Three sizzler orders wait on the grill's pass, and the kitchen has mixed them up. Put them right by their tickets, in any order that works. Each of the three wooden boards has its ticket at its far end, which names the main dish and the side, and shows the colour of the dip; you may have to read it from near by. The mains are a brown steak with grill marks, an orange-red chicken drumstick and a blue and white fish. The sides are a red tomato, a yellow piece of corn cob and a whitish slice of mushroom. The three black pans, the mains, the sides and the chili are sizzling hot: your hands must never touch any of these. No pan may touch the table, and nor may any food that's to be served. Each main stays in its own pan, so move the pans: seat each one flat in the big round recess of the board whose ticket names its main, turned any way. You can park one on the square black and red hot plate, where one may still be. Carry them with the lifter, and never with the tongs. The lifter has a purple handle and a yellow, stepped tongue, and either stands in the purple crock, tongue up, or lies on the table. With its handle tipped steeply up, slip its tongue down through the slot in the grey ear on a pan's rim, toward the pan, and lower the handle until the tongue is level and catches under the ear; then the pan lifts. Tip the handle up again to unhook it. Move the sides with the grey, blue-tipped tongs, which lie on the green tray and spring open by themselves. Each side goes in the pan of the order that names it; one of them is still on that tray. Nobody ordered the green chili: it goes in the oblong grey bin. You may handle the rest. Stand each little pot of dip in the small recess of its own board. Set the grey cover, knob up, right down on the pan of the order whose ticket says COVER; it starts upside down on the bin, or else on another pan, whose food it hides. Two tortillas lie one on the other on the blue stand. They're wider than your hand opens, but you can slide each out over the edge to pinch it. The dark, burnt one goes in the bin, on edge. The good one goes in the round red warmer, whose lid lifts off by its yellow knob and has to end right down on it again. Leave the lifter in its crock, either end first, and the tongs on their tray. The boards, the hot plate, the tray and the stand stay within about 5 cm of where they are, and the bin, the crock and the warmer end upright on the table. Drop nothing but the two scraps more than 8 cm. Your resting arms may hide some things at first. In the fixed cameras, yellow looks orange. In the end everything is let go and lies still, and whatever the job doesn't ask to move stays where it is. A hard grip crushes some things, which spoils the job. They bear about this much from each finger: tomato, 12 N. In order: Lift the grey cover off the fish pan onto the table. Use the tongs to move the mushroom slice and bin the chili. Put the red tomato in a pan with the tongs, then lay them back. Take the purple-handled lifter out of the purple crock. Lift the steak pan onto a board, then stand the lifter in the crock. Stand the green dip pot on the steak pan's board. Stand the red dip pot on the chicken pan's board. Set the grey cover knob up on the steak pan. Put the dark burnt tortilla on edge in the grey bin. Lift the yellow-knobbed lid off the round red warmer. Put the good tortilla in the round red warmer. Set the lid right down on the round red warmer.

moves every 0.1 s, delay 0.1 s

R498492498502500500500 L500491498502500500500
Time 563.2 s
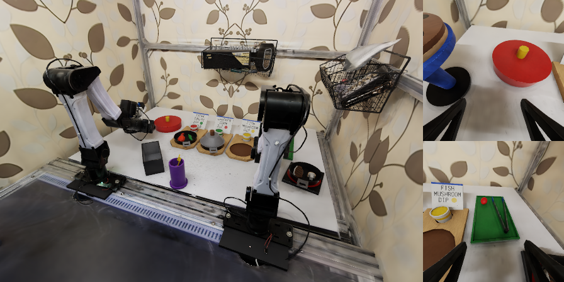C532 R570614430548536580587488453093 L413622487513553583599501484093

R496485496503500499500 L500483495503500499500
R492478488503500499500 L499474486503500499500
R487476481 L497470478
R484473476 L496467472
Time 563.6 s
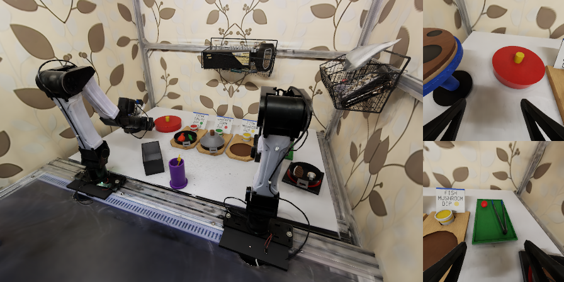C532 R569609428548532581587489453093 L413616485514549586599500483093

R484473473 L495467468496500501500
R486469474495501503500 L496464467493500502500
R487466476492501504500 L497458469492500502500
R488462483485499506500 L503454473488503504500
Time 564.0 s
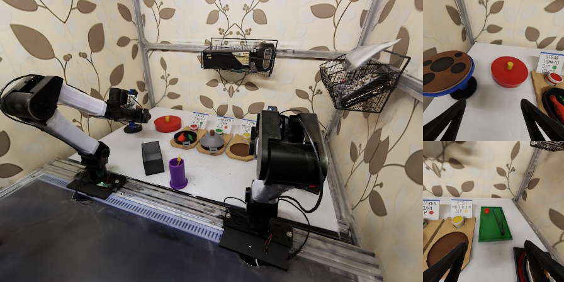C532 R563595421547527584588490454093 L413600478516545588598500482093

R487461487480496509500 L507456473484505505500
R485471493468492513500 L517466476475511509500
R482483496460487518500 L525475477469515512500
R480490497457485520500 L529480477466518513500
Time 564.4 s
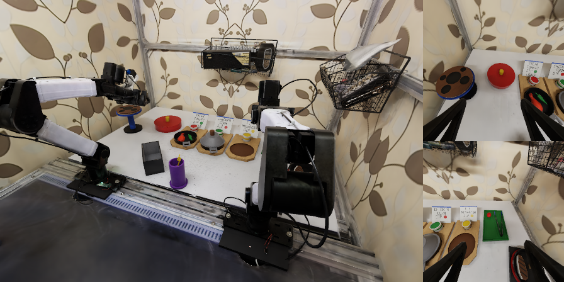C532 R561576420543536583590490457093 L416580474519549585597500477093

R478497493457484521500 L530483474466520514500
R476500486462485519500 L523489471470518513500
R477494482469486516500 L517486470475516510500
R481497481477490513500 L509493472480512508500
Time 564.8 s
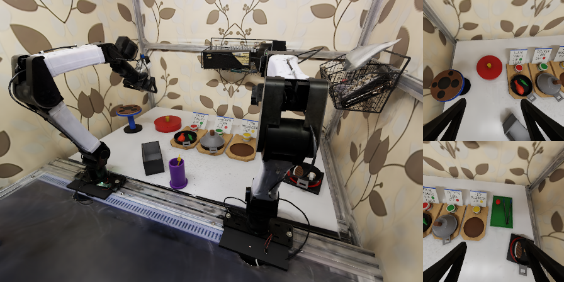C532 R557566426522572566596494474093 L429567473527573563591502459093

R485502483482492510500 L505499476484509507500
R488505484487495507500 L501504480488506505500
R492503488492496504500 L500504485492504503500
R494501492496498503500 L499503489495503502500
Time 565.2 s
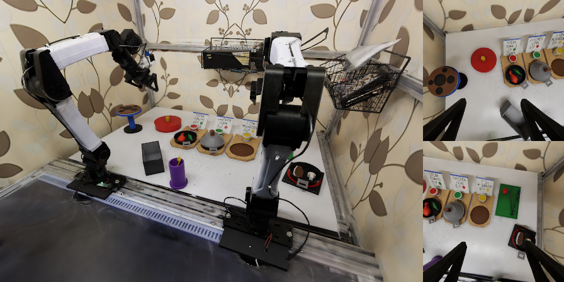C532 R554566423512583555598498481093 L431565469527582551588501452093

R496499495498498502500 L500501492497502501500
R497497497 L500499494498502501500
R498497498 L500499495
R499496498 L501498496
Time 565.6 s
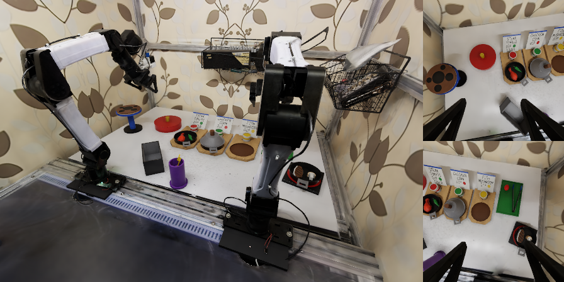C532 R553566422510584553598499482093 L430566468526584548587501451093

R499498499 L501499497
R499499500
hold
hold
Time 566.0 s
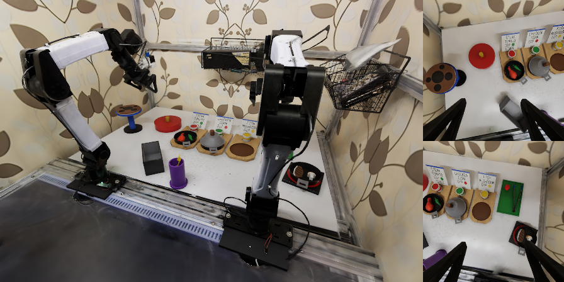C532 R553566421509585553598500483093 L431566467527584547587501450093

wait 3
L504502500500501500500
L508504499499502501500
L520510498498504502500
L529515497498505503500
L543522496497507504460
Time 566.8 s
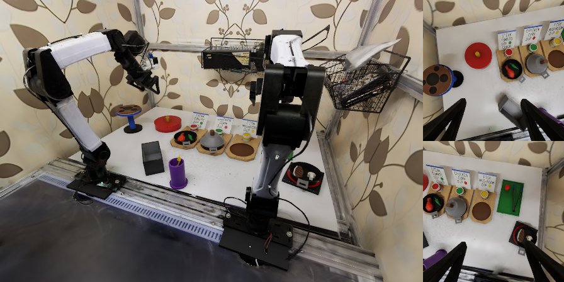C532 R553566421509585552598500483093 L435568465528586544584501445093

L551525497497508504460
L560531497496509505478
L564531498496509505500
L567530499497510505500
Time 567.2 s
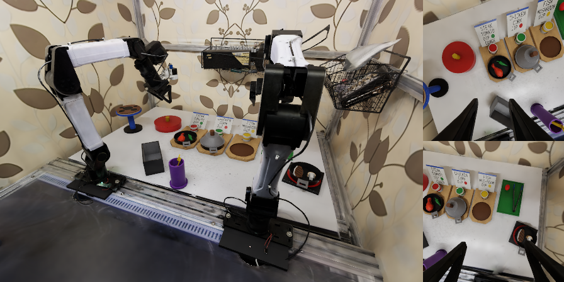C532 R553566421509585552598500483093 L454578461528590532574501433053

L567529499498510504500
L567529498497510505500
L566530497497510505500
L562529496497510505500
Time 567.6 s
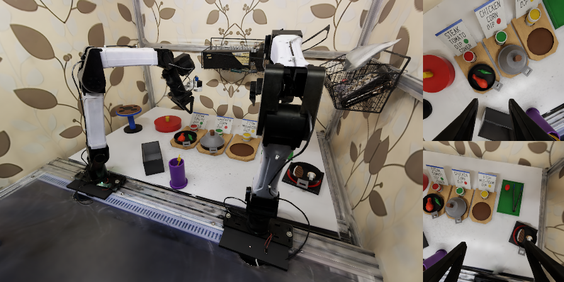C532 R553566421509585552598500483093 L478588459527594523562501421052

L554531494495509506500
L542526494495508506500
L533522494496507506500
L518517493496505506500
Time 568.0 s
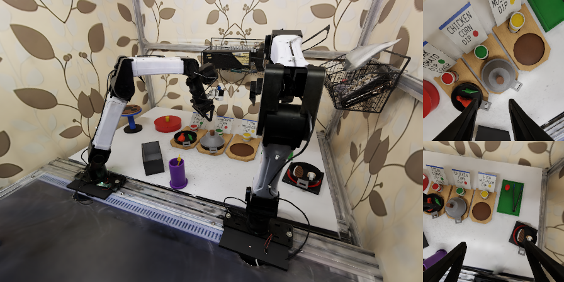C532 R553566421509585552598500483093 L498597458526595517553501415052

L510513494497504505500
L500509495497502505500
L496507497498501504500
L495507498498500504500
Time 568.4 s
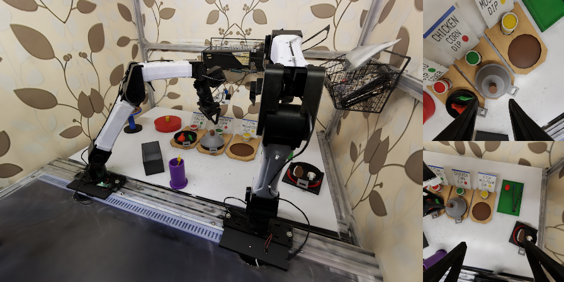C532 R553566421509585552598500483093 L503600457525596515549500413052

L495507498498500503500
L496507498498500503500
L496507498498500503500
L496506499499500503500
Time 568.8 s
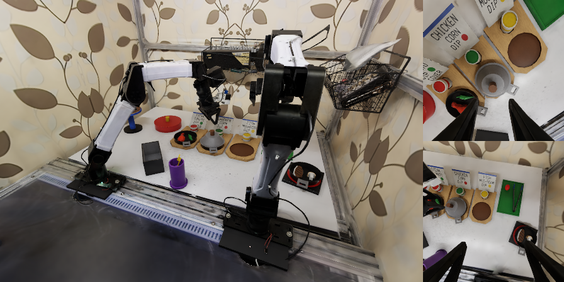C532 R553566421509585552598500483093 L503600457524596514549500413052

L498505500
L499502500
hold
hold
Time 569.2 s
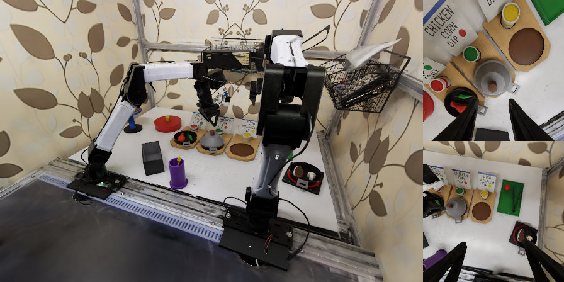C532 R553566421509585552598500483093 L502601456522597512549500413052

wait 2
L500499501
L500501502
L501506502501499499500
L501510503
L502521503
L503525504
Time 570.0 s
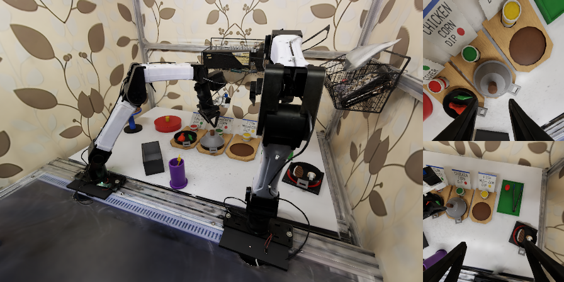C532 R553566421509585553598500483093 L502604456521597512549500413052

L505525506
L506521507501499497500
L507515507502499496500
L505514505501499497500
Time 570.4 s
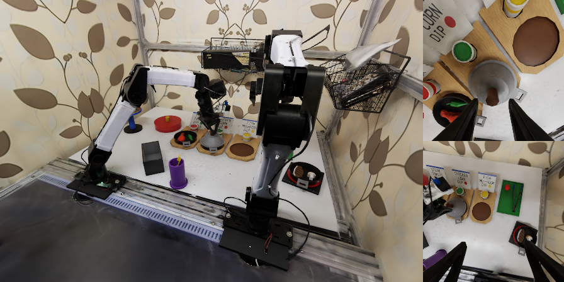C532 R553566421509585553598500483093 L502612456520597512549500413052

L503514503
L502510503
L501508502
L500507502
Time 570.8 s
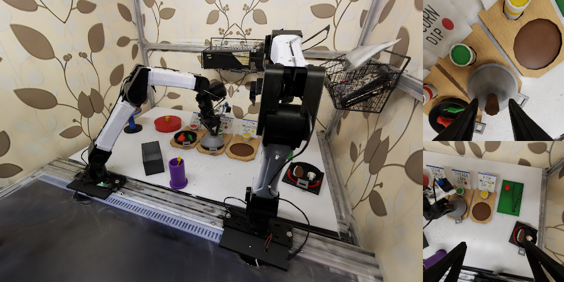C532 R553566421509585553598500483093 L504614457522597512549500413052

L499507501
L499506501
L499506501500500500460
L499504501500500500460
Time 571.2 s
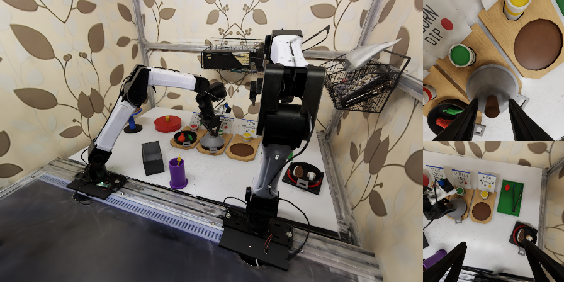C532 R553566421509585553598500483093 L504615457522597512549500413043

L500502501500500500479
L500501501500500500492
L500501501500500499491
L500501501500500499491
hold
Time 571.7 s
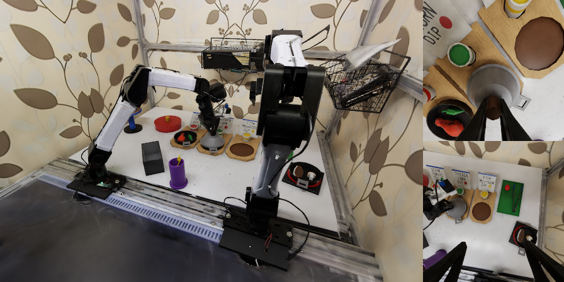C532 R553566421509585553598500483093 L503616457522597513549501413021

hold
hold
hold
L500489501501500498490
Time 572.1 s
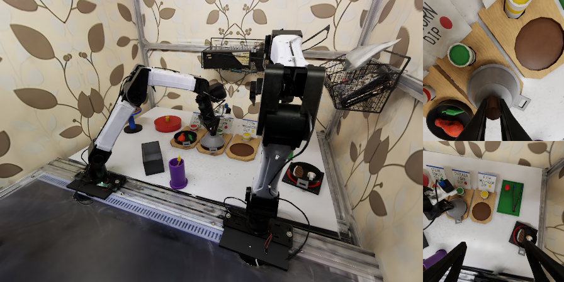C532 R553566421509585553598500483093 L503616457522597513549501413021

L501477501503500495490
L501465501504500493490
L501454502505500491490
L498445500504500492490
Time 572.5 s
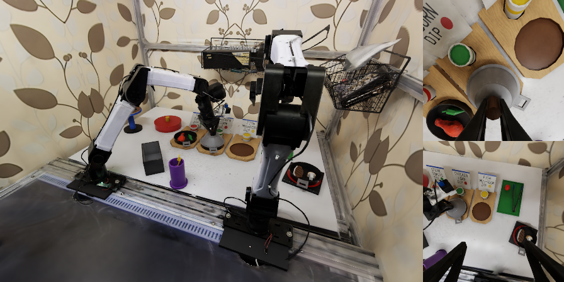C532 R553566421509585553598500483093 L503615457523596514549501413021

L495440498504500494490
L485442495501499497490
L476447494500497500490
L454457498499492502490
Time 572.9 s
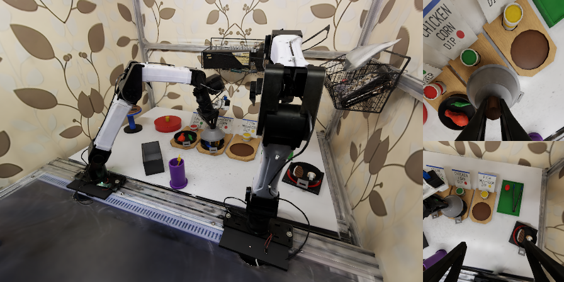C532 R553566421509585553598500483093 L503607457526595515549501413021

L438463504499487501490
L423470510500482500490
L419474515501479499490
L423477517503479497490
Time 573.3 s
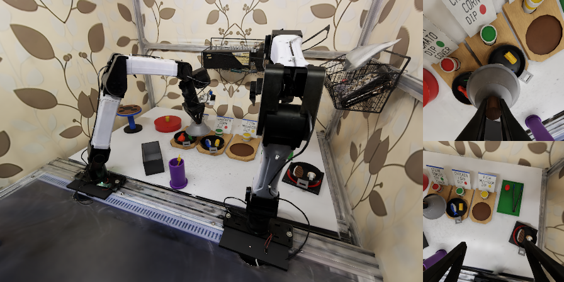C532 R553566421509585553598500483093 L482601459520597515560500420021

L427479518504479496490
L428480518504479497490
L428480519505479497490
L430483519505480498490
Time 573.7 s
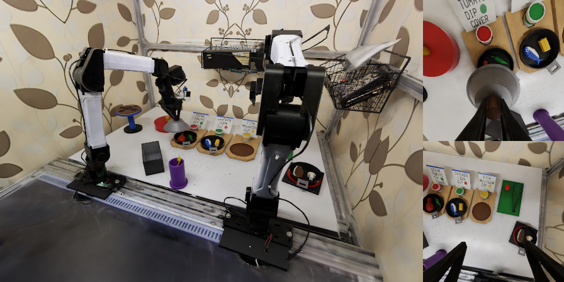C532 R553566421509585553598500483093 L456599464516597518577499436021

L432486517504481498490
L445497514504485499490
L456506510504489499490
L473524506503494500490
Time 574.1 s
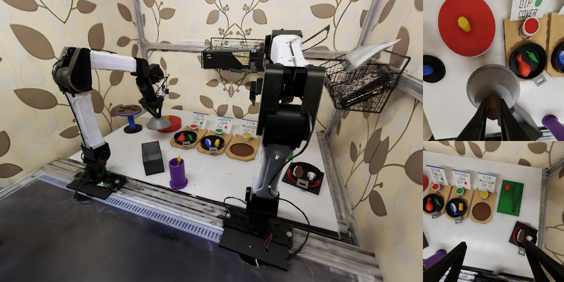C532 R553566421509585553598500483093 L433601470511597522590499456021

L484535506502497500490
L494532508503499500490
L498526511505500499490
L501518513505500499490
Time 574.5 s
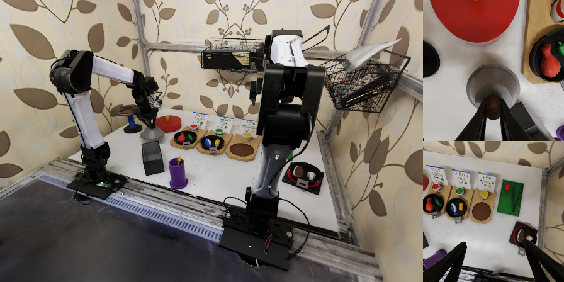C532 R553566421509585553598500483093 L427614469509598519592500460021

L502513511505500499490
L502509510504500499490
L502507508504500499490
L501505506503500500490
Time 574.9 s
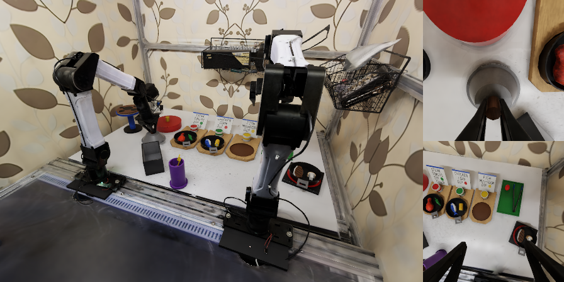C532 R553566421509585553598500483093 L427621470509597521592500460021

L501504505
L501501505
L501500504
L500499502
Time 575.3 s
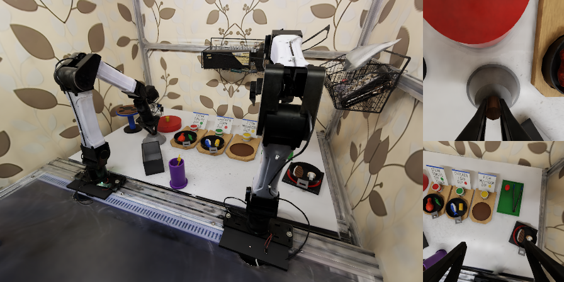C532 R553566421509585553598500483093 L427624471510597523592500460021

hold
L500499501500501501532
L500499501500501501531
L500498501500500501520
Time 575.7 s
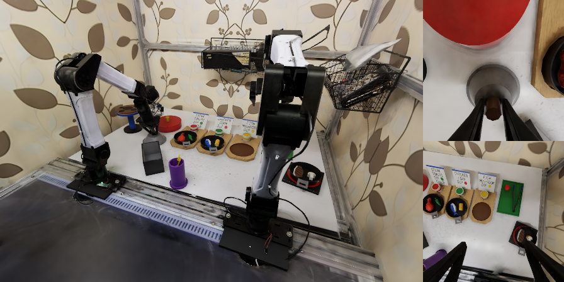C532 R553566421509585553598500483093 L427624471510597523592500460041

L500497500
L500497500
L500497500
L500497500
L500497500
L500497501
L500497501
L500497502
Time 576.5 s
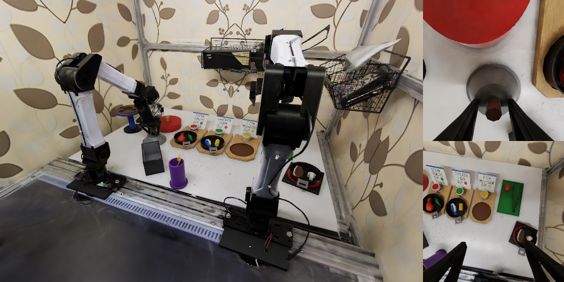C532 R553566421509585553598500483093 L427624471510597523592500460051

L500498501
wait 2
R502500500502500499500 L501490502504500498500
R504500500504501499500 L502480504507500497500
R510507504506502498500 L502472505509500496500
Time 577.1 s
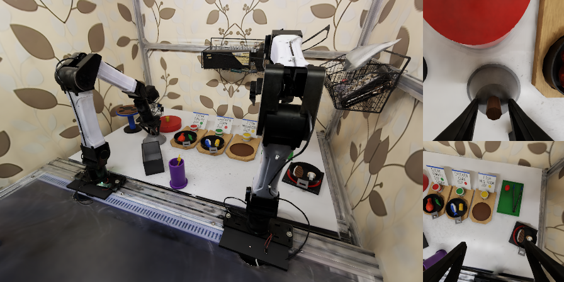C532 R553566422509584553598500483093 L427623471510597524592501460051

R515516507507502498500 L502467505509500496500
R524532516508503497460 L499473500503500498500
R530543526509503497460 L497478496497500501500
R535550534512503497474 L487469485501499499500
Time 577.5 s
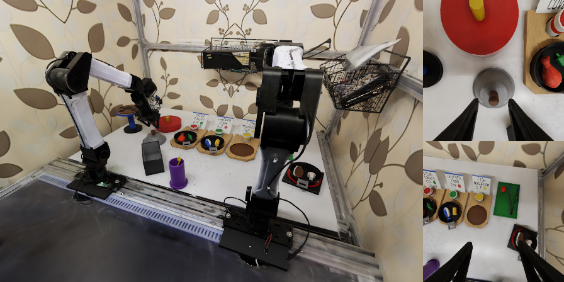C532 R559573423514582556598499478064 L428614473513594531592501460051

R538549539516503496493 L478458475507499497500
R540547543519503495500 L468448466514498494500
R541544544521503494500 L464445462518498492500
R542540546522503493500 L469458465515499494500
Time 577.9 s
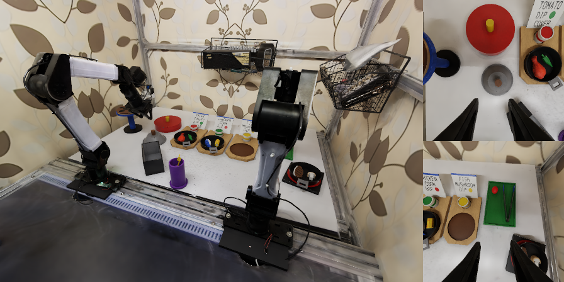C532 R571594431519578560596499471048 L420598467516589543593501463051

R542537546523503492500 L475470470511500495500
R539532543522503492500 L487489480504502497500
R536527538521502492500 L492503487498502498500
R530517532520502493500 L499510493496503499500
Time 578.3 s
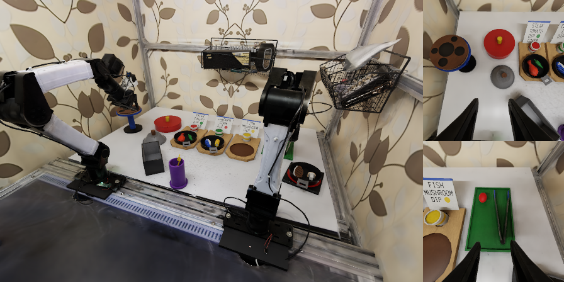C532 R583612441526568568594499465048 L411584459518580557595502468051

R525512527518501493500 L502511496496503499500
R516505520514500495500 L503509497497503499500
R510501514511500496500 L503509498498503499500
R504498508508499498500 L503508499498503499500
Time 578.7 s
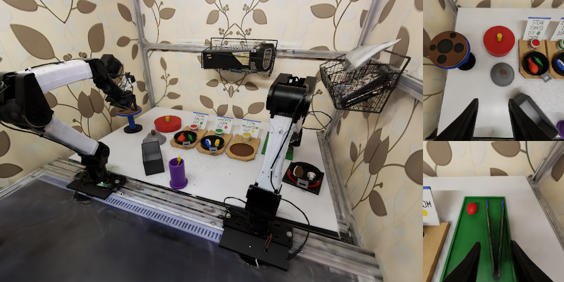C532 R591619449531558575593499462048 L411585458518581555594501467051

R501498504505499499500 L503508499
L503505500
R498504498 L502502501
R498505498 L501500502
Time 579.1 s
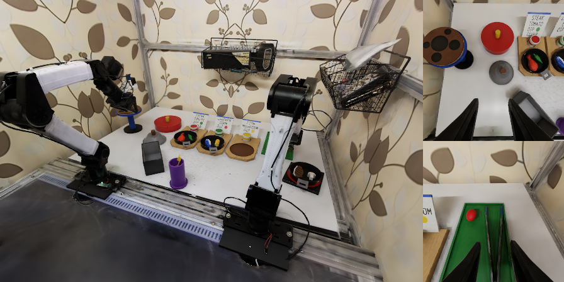C532 R592617451533553578593498462048 L411587457520583553594500465051

R497506498 L501499503
R497506497 L500499502
R497507497 L500499502
R499504498
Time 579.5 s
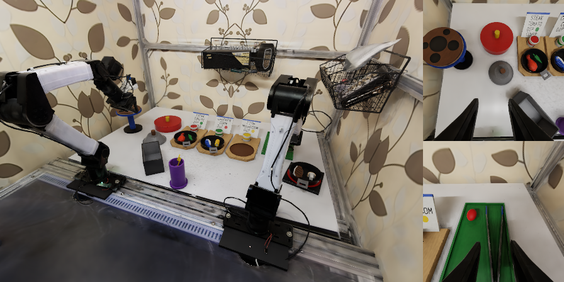C532 R592618450532553579593499463048 L411587458521582553593500464051

hold
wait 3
R500502501
R500503502
R501509505
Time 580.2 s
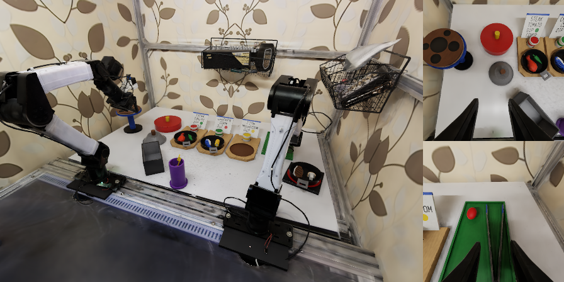C532 R592619450531553579593500463048 L411587458521582553593500464051

R502513507
R503516510
R504515512
R506510513503500498500
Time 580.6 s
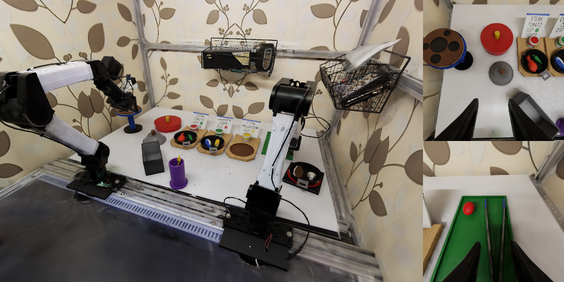C532 R592626450531556577593500463048 L411587458521582553593500464051

R507506514504500498500
R507501513504500497500
R505498511504500497500
R504499508503500498500
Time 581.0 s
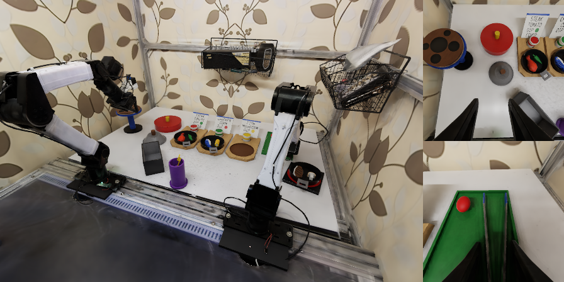C532 R593631452531555578593501463047 L411587458521582553593500464051

R503500506
R502500504
R502500504
R502500503
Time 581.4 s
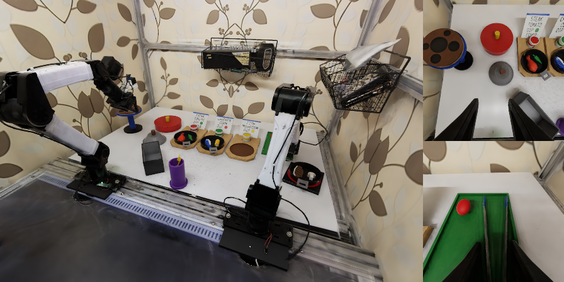C532 R593631453531553579593500464047 L411587458521582553593500464051

R502500503
R501501503
R502501503
R502501501
hold
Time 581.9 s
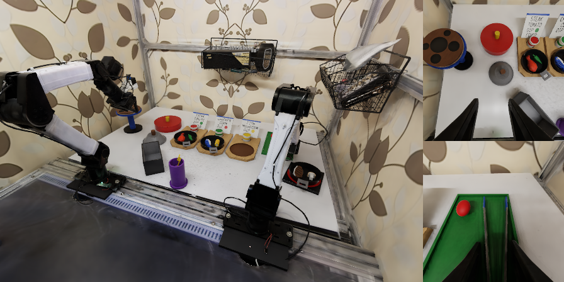C532 R593631454531552580593500464047 L411587458521582553593500464051

hold
hold
R500501499499500500481
R500501499499500500481
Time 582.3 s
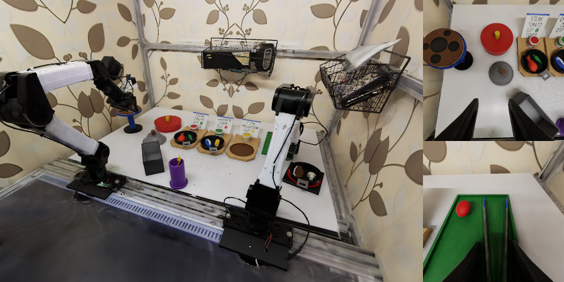C532 R593631454531552579593500464043 L411587458521582553593500464051

R500500500499500500490
hold
hold
hold
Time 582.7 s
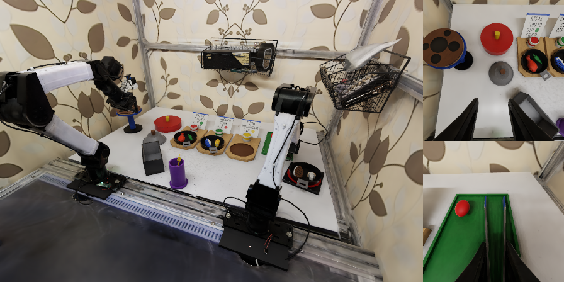C532 R594631454531553579593500463029 L411587458521582553593500464051

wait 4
R501488501503500498500
R502476503505500497500
R502464505507500496500
R503453506509500494500
R503451506509500495500
R501455505507499496500
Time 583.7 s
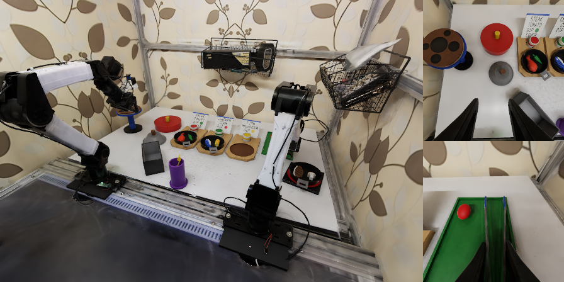C532 R594626454532551580593500463029 L411587458521582553593500464051

R494462502502498499500
R488465501498497500500
R472455502496494500500
R458446504495491499500
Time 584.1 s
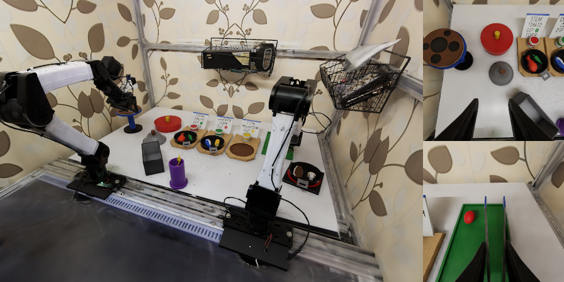C532 R593619453532553579593499463029 L411587458521582553593500464051

R445440504493488499500
R441440502492488499500
R438451499489487499500
R436462495487487499500
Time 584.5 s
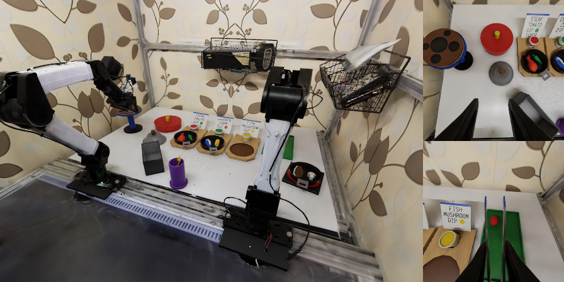C532 R576601456522557579597497475029 L411587458521582553593500464051

R432482494483487500500
R429496494481486500500
R426501495481486500500
R425502495482486500500
